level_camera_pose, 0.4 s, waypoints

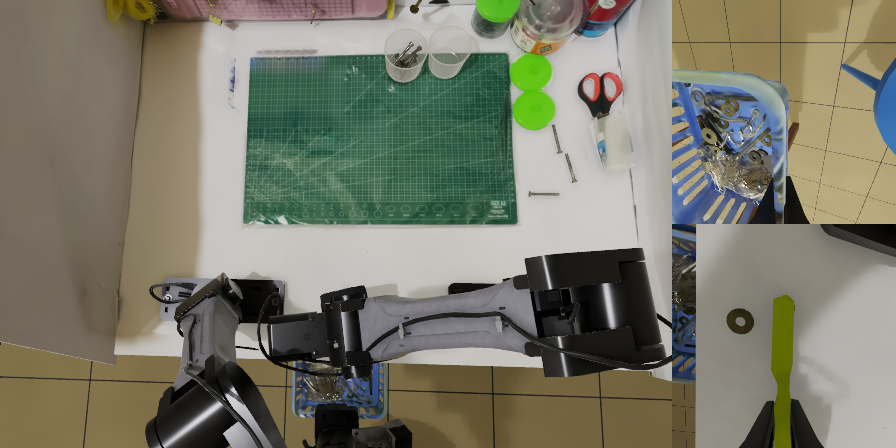R -32 818 -14, -6 100 6, -21 -7 97, 13. L -52 913 -167, 1 95 31, -2 31 -95, 3. Camera 844, -6 98 17, 100 6 0
R492705247494600506479493597013 L487728208501595531498531405003

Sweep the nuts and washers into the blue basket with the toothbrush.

R492705240496600506479493598000 L487728208501595531498531405000
